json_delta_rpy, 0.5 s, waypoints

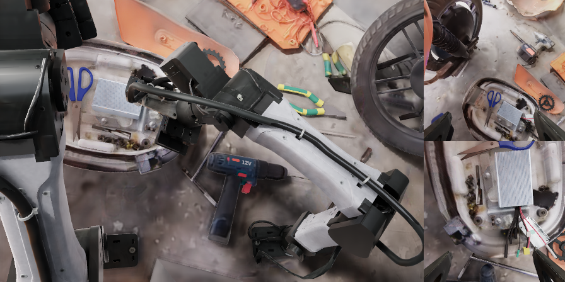R 248 79 180, 11 35 -93, 95 -30 0, 91. L 318 272 425, 69 17 -70, 30 -95 7, 91. Camera 48 154 884, 21 -22 -95, -5 -98 21

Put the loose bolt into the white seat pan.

{"done": true}
